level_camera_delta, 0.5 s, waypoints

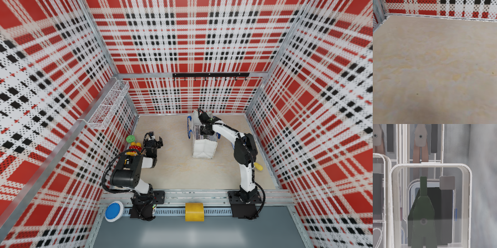R 149 782 560, 1 93 38, 100 0 -3, 49. L -265 787 509, -20 32 93, 98 3 20, 91. Camera 895, -1 77 64, 100 1 0

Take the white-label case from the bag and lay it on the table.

R486328460513482507489 L500500500500500500500
